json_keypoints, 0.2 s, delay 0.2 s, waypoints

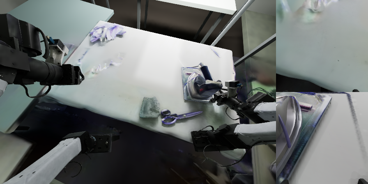R 262 -426 13, 83 20 -51, 22 -97 -2, 78. L 258 329 214, 41 0 -91, 1 -100 0, 70. Camera 38 78 562, 39 -3 -92, -4 -100 2
{"right": {"points": [161.8, -449.6, 74.3, 251.0, -377.8, 13.4, 272.9, -473.5, 11.9]}, "left": {"points": [209.0, 328.9, 324.1, 258.1, 283.9, 214.5, 257.6, 374.2, 214.4]}}

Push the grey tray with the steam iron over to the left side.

{"right": {"points": [148.5, -423.0, 71.7, 235.9, -347.3, 12.3, 257.9, -444.5, 4.9]}, "left": {"points": [209.6, 328.4, 324.6, 257.9, 283.3, 214.7, 258.5, 373.6, 215.1]}}
